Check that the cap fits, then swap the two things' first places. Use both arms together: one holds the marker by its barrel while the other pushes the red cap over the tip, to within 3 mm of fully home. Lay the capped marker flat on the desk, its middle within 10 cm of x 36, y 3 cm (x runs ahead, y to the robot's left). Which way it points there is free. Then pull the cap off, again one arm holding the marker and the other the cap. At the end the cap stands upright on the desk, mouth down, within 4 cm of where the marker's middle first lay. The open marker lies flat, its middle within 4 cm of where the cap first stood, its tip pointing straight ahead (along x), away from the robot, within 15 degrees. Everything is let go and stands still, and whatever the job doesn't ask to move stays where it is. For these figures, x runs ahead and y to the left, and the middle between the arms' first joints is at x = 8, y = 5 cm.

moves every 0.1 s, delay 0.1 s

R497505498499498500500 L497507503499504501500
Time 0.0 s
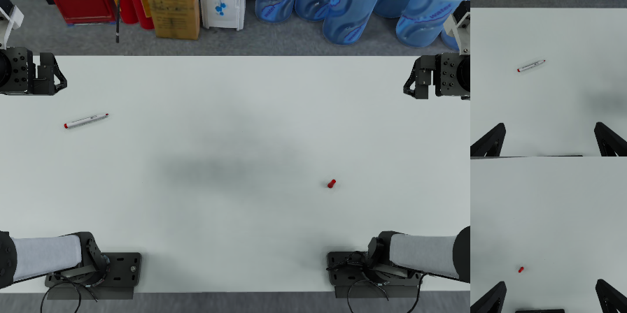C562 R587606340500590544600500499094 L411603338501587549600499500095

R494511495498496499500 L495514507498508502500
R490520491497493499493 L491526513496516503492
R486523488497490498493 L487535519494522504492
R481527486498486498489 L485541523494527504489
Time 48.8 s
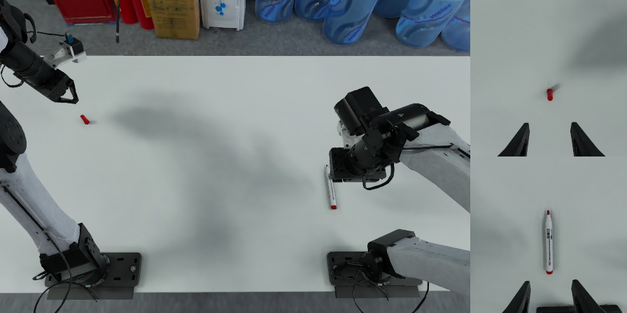C562 R559655318501599513600499502044 L394651368511598516583500444045

L500502500
L500502500
L500502500
L500502500
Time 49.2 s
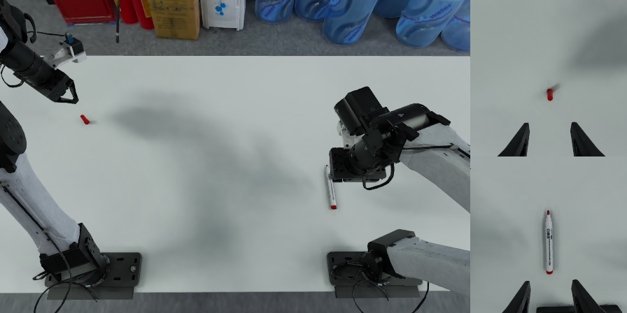C562 R559655318501599513600499502044 L394651368511598516583500444045

L500502500
L500502500
L500502500
L500502500
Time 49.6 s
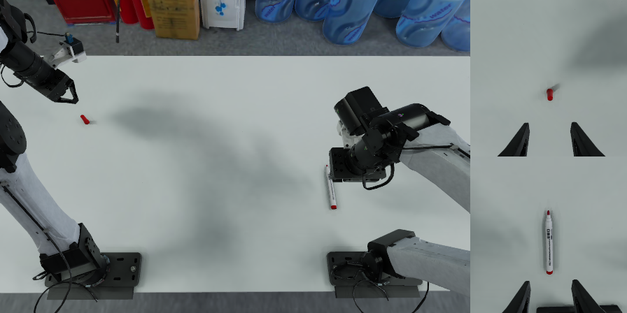C562 R559655318501599513600499502044 L394651368511598516583500444045

hold
hold
L500502500
L500502500
L500502500
done
